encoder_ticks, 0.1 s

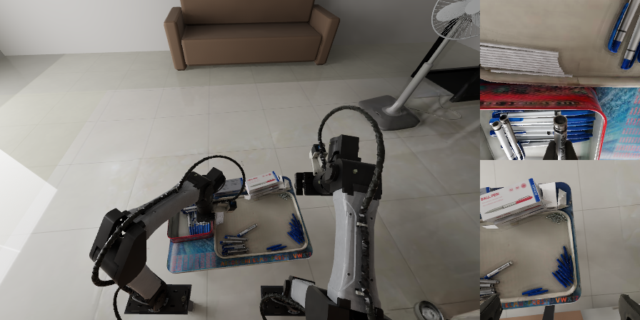R joints -13 77 98 -83 -6 -12, 275 -274 312, 48 0 -88, 1 -100 0, 93. L joints -31 97 72 -65 -1 51, 261 79 98, 2 0 -100, -99 -15 -2, 8. Camera -53 -47 824, 64 0 -76, 1 -100 1
1905,2920,3160,1101,1982,1915,93,1698,3148,2870,1309,2039,2623,8

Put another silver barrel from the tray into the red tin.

1905,2920,3160,1101,1982,1915,93,1775,3178,2890,1308,2041,2699,5
